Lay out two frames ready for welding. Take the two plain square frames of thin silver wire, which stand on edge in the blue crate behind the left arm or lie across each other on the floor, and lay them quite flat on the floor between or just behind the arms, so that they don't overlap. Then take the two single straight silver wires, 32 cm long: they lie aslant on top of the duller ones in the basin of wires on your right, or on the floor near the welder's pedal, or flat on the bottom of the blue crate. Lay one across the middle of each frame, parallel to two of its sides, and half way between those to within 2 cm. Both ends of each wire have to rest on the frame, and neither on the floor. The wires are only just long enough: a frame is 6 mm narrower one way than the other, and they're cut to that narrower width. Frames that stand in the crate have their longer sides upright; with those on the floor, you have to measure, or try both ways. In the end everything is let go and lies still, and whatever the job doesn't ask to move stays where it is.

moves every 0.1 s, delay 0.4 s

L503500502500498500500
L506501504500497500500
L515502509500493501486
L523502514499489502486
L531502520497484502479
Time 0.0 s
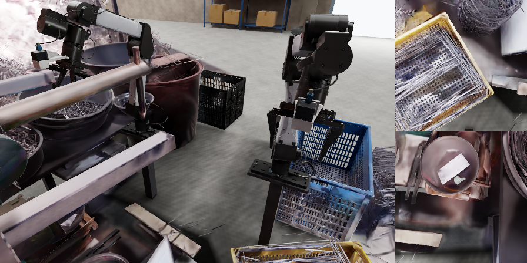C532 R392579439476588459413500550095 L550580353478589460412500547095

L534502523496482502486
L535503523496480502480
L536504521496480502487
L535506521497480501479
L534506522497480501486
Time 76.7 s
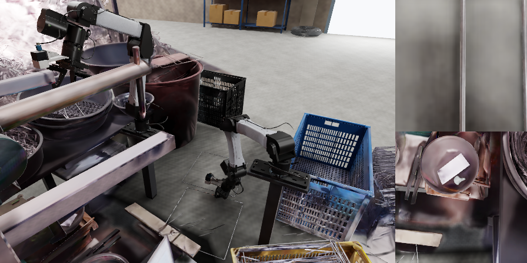C532 R392579439476588459413500550095 L524753490455588518539501592013

R486499539499519501491 L490485519504500503500
R485499541500521501486 L489477519504499503500
R485500541500522500491 L489470520504500504500
R485502541501522500486 L490466521504501503500
R486503542501523500491 L491467521503502503500
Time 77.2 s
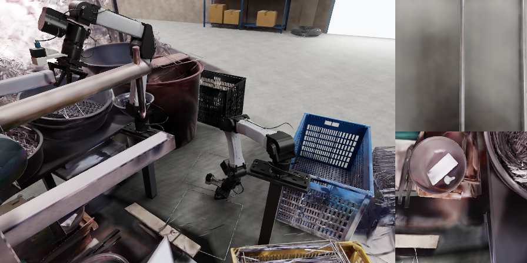C532 R388577447469587461422500562078 L525753490455588518539501592032

R487503541501522500486 L497461521501505501500
R488501540501522500490 L502453519498509500500
R492502529501516500494 L502458518499509500500
R493502525501514500491 L503456520499510500500
R494502524501514500491 L506457516497511499500
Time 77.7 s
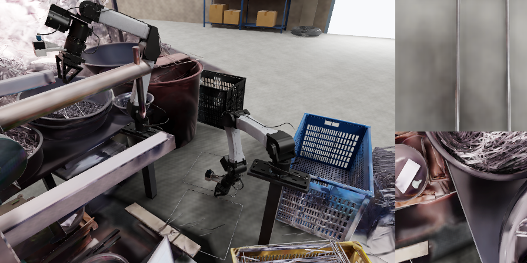C532 R381577463457585471443499582056 L525746491456588518539501592032

R492502528501515500495 L509450514496513499500
R495502521501512500500 L505461514498510500500
R495501521500512500495 L506462513498511500500
R494501522500512501495 L508461510497511499500
R492500527500515501500 L511452508496513498500
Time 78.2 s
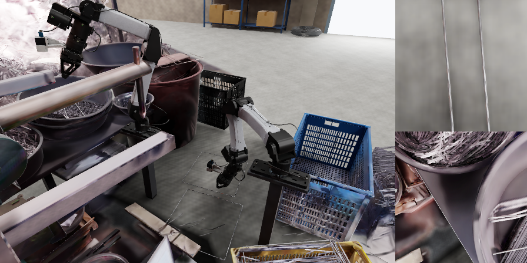C532 R377576473451585481461499592042 L529731492463591517549504587032

R494500520500511501500 L507460511498511500500
R493500520500511502500 L506461512499511500500
R491499522500512502500 L509460507498512499500
R489499527501515502500 L513453503496514498500
R491499519501511502500 L508462507498511500500
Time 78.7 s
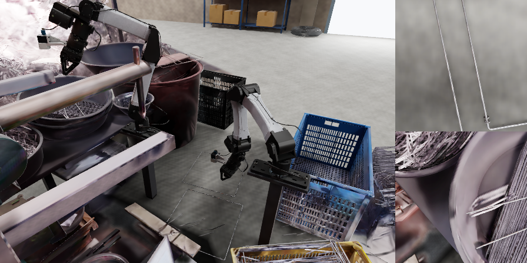C532 R374577482449585488476499597038 L534717493468593516559506581032

R490499520501512502500 L508462509499512500500
R488499523500513502500 L511462503498513499500
R486499529500516503500 L515455498497514498500
R489498521500511502500 L509463504499511500500
R489497520500511503500 L510462505499512500500
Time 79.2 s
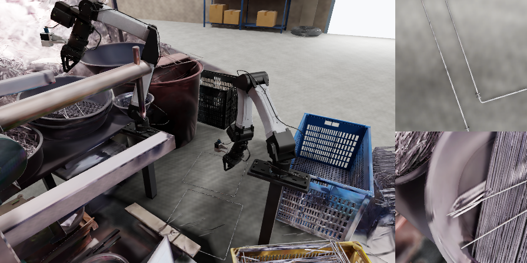C532 R372576490447585496490498600038 L538704493474595517569507572032

R489497522500512503500 L512463499497513499500
R487496527500515504500 L516455496497515498500
R489496520501511503500 L510463501499512500500
R489495518501510503500 L511464499498512500500
R490495519501510504500 L514465494497513499500
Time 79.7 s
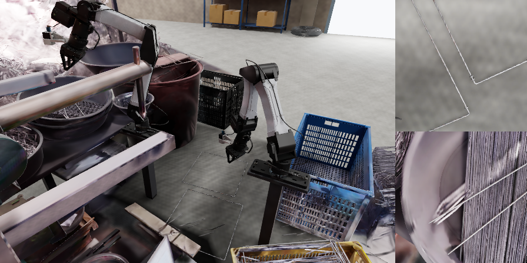C532 R370577498447585503504499600038 L543692492479596516577506563032

R490493523501511504500 L517456492497515498500
R492493518501509504500 L512464496499512499500
R492494513501507504500 L512464495498512499500
R493494510501505504500 L514465491496513499500
R494494511501505503500 L516456492497515499500
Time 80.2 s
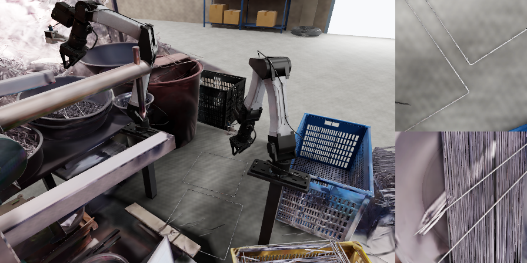C532 R367577506447584510518499598038 L548676492484597518586505550032

R495494509501505503500 L511462499500512500500
R495495507501504503500 L511461499500513500500
R495494505501503503500 L513461496499514499500
R495494505501502503500 L515453495500516499500
R496494504501502502500 L511460499502512500500
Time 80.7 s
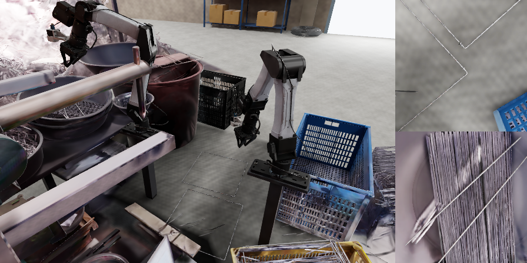C532 R367577508447584512522500597038 L553665489488598517592504539032

R496495504501502502500 L511460497501512500500
R496495503501502502500 L513460493500513499500
R498497503 L514455493501514499500
R498498502 L511460496502512500500
L510465495502511500500
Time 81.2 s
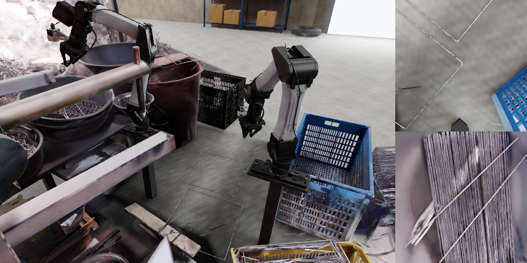C532 R366577509446583513523500597038 L557653486492598517596503527032

L509471494501510500500
L508471495502510500500
L507471499503509500500
L505474500503508501500
L505478501503506501500
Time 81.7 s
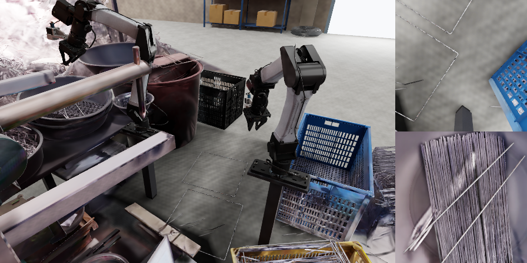C532 R365576510445583514525499597038 L562642483496599515599501515032

L503482502504505501500
L503482503505505501500
L502480504505505501500
L503478504506505501500
L503478504506505501500
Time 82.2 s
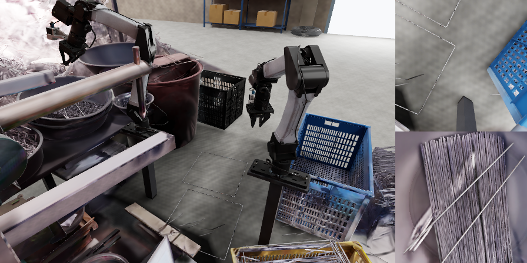C532 R365576510445583514525499597038 L564637481498599514600500508032

L502481504506504501500
L501484505505503501500
L500486506505503501500
L500486507505503501500
L500487507505503501500
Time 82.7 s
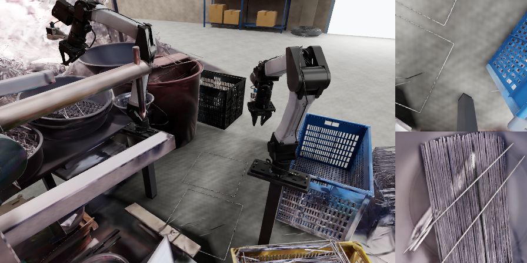C532 R365576510445583514525499597038 L565634480499599514600500506032

L500487508506502501500
L500489506505502501500
L500492504504502501500
L500496503
hold
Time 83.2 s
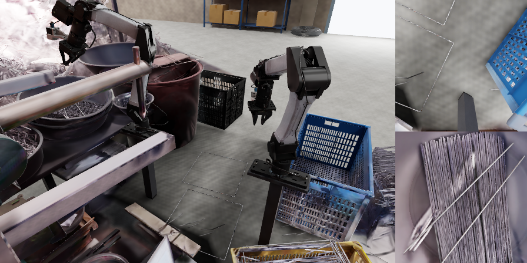C532 R365576510445583514525499597038 L565633480499599515600500505032

hold
hold
R499502502500501500500
R497504504499502499500
R492510510499506497500
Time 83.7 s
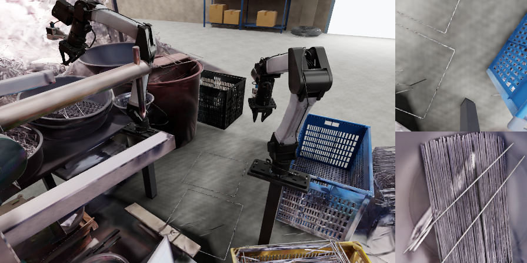C532 R365576510445583514525499597038 L565631481499598518600501503032

R486516514498510496500
R481521520497513494500
R479523524497516494500
R479524527497518495500
R479523527498519495500
R479523527498519496500
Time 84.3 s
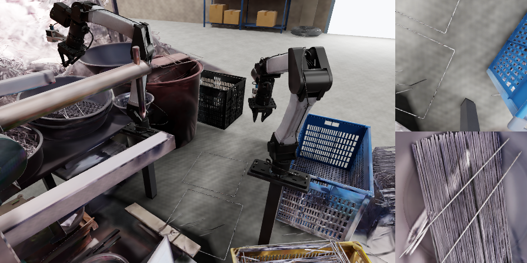C532 R362580513451585516532500595038 L565631481499598518600501503032

R479523528498520496500
R480525528498520497500
R481525528498520497500
R482525527499520497500
R482524527499519498500
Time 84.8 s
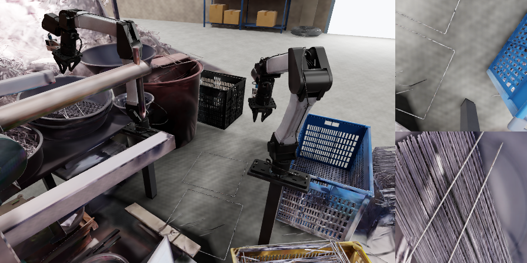C532 R353591523463590522552500585038 L565631481499598519600501503032

R488517519500514499500
R491517516500512499500
R493516514500511499500
R492517514500510499500
R495515511500508498500
